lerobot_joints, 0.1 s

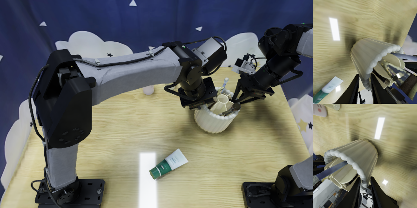R joints 5 97 74 -73 -25 -7, 269 -212 125, -13 42 -90, 14 -89 -44, 25. L joints -55 115 97 -49 11 -65, 250 -97 129, 8 -41 -91, 12 -90 42, 27. Camera -70 41 636, 53 2 -85, 2 -100 -1
{"right_j1.pos": 4.8, "right_j2.pos": 96.6, "right_j3.pos": 73.6, "right_j4.pos": -72.7, "right_j5.pos": -25.0, "right_j6.pos": -6.7, "right_grip.pos": 27, "left_j1.pos": -55.1, "left_j2.pos": 114.6, "left_j3.pos": 96.8, "left_j4.pos": -48.6, "left_j5.pos": 10.7, "left_j6.pos": -65.4, "left_grip.pos": 29}

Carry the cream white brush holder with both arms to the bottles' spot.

{"right_j1.pos": 3.1, "right_j2.pos": 95.9, "right_j3.pos": 71.8, "right_j4.pos": -69.8, "right_j5.pos": -26.6, "right_j6.pos": -9.8, "right_grip.pos": 9, "left_j1.pos": -54.5, "left_j2.pos": 114.1, "left_j3.pos": 94.4, "left_j4.pos": -44.8, "left_j5.pos": 12.1, "left_j6.pos": -66.7, "left_grip.pos": 9}
